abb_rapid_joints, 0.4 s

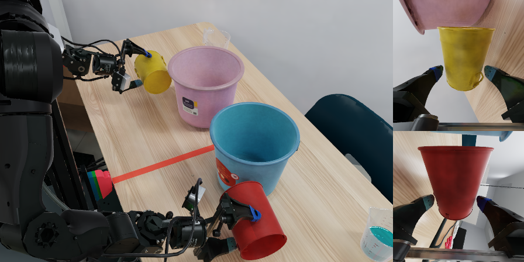R joints -15 43 -22 75 -41 -25 -13, 297 -316 103, 94 -17 -31, 30 -6 95, 93. L joints 21 -48 18 78 41 23 2, 283 293 98, 93 -3 -36, -36 0 -93, 89. Camera 54 -620 746, 29 65 -70, 92 -40 0
T_ROB_R: MoveAbsJ [-15.1,42.9,-21.9,75.1,-41.0,-25.4,-13.5], vmax, fine, tool0;
T_ROB_R: g_MoveTo 92.7;
T_ROB_L: MoveAbsJ [20.6,-47.6,18.3,77.6,41.3,23.4,1.9], vmax, fine, tool0;
T_ROB_L: g_MoveTo 88.9;

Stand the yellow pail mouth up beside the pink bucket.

T_ROB_R: MoveAbsJ [8.7,42.0,-31.8,57.1,-64.3,-14.1,-17.4], vmax, fine, tool0;
T_ROB_R: g_MoveTo 88.0;
T_ROB_L: MoveAbsJ [-3.2,-48.0,27.4,63.4,64.6,10.0,7.6], vmax, fine, tool0;
T_ROB_L: g_MoveTo 84.2;
